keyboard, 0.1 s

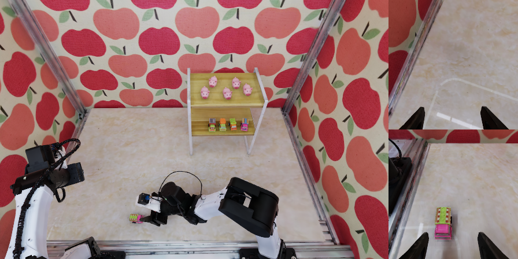R -190 830 269, -88 48 3, 4 1 100, 62. L -453 713 362, -18 83 52, 94 -1 34, 69. Camera 890, 0 78 63, 100 0 0

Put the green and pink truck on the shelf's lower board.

R> f3
